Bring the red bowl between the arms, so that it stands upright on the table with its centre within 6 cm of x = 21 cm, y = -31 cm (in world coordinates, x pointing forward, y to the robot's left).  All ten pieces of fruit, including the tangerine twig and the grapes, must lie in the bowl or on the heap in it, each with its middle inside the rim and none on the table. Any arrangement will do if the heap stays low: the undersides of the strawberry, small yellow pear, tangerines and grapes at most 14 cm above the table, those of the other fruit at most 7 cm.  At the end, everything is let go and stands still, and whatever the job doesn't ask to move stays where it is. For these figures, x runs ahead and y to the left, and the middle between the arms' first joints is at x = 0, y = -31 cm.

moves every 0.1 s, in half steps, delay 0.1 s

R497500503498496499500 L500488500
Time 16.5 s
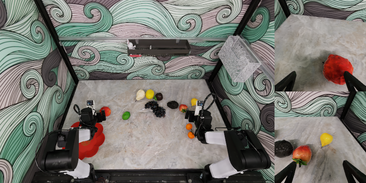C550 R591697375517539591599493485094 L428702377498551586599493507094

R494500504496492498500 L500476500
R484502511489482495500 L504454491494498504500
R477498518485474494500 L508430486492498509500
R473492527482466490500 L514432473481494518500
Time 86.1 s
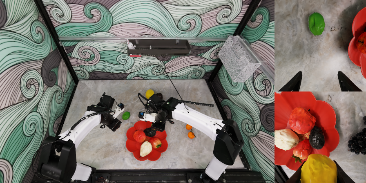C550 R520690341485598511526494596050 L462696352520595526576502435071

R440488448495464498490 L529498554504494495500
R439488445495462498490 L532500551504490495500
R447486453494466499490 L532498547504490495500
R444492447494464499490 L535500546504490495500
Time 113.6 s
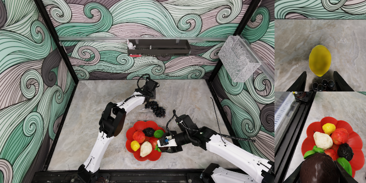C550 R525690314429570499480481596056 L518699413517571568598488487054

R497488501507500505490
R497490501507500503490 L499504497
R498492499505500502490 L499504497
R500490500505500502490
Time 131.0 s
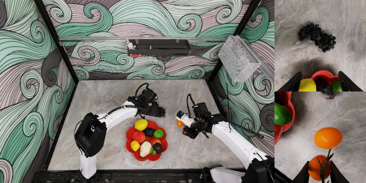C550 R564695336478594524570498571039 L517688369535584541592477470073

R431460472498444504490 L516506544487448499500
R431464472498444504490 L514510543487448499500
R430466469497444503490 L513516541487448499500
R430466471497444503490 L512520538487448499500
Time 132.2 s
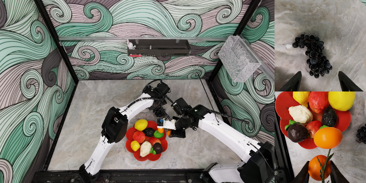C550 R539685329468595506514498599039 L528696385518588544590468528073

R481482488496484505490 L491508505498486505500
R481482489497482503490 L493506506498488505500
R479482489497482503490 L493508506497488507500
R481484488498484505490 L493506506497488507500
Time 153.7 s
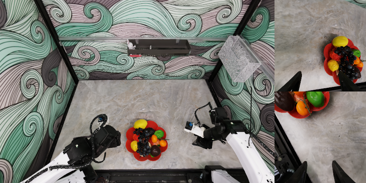C550 R570686320467593518544498590051 L464674324521575562596472501072

L487508490497506501500
L487506490497506501500
L485508489
L482508490
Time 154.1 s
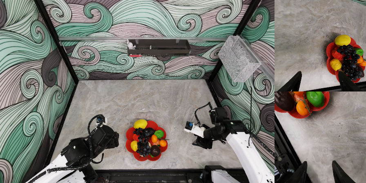C550 R570686320467593518544498590051 L461676323521576561596473500072

L484508491
L491506490
L498504490500506500500
L501502492
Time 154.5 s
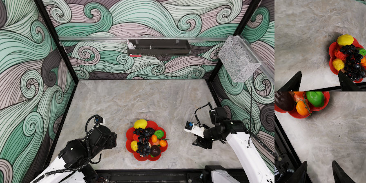C550 R570686320467593518544498590051 L459677323521576561597474500072

L501500492
L502500495
L502500495
L502500495
L502500495
L502498495
L502498495
L502498495
L502500495
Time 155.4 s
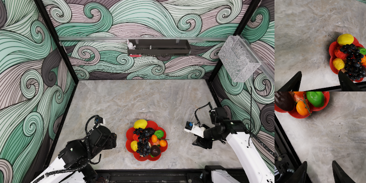C550 R570686320467593518544498590051 L459677323521576561597474499072

L502500495
L501500494
L500500496
L502498496
L502500495
L502500495
L502500496
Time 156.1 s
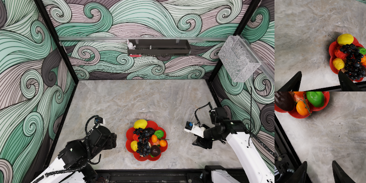C550 R570686320467593518544498590051 L459677323521576561597474499072

L500500496
L502500496
L502500495
L502500495
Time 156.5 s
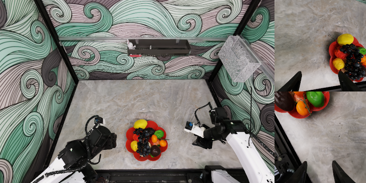C550 R570686320467593518544498590051 L459677323521576561597474499072

L502500496
hold
L500500496
L502500495
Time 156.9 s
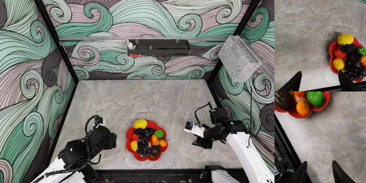C550 R570686320467593518544498590051 L459677323521576561597474499072

L502500495
L502500496
hold
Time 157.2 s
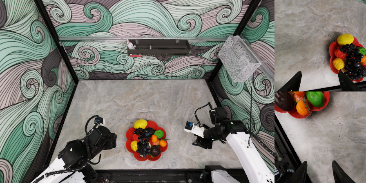C550 R570686320467593518544498590051 L459677323521576561597474499072

L500500496
L502500495
L502500495
L502500496
done
